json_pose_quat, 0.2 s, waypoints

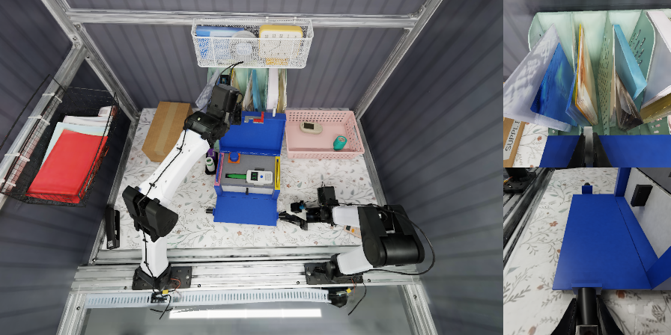R 205 -142 25, 8 91 -42, 99 -10 -2, 17. L 532 59 286, 84 -8 -54, -9 -100 0, 8. Camera 1 1 850, 46 -2 -89, -3 -100 1
{"right": {"position": [0.205, -0.142, 0.025], "rotation": [0.370, -0.628, -0.560, -0.394], "gripper": 0.017}, "left": {"position": [0.532, 0.059, 0.286], "rotation": [0.021, 0.878, -0.040, 0.477], "gripper": 0.008}}

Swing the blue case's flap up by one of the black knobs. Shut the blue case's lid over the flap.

{"right": {"position": [0.208, -0.143, 0.043], "rotation": [0.366, -0.627, -0.562, -0.396], "gripper": 0.014}, "left": {"position": [0.494, 0.064, 0.298], "gripper": 0.004}}
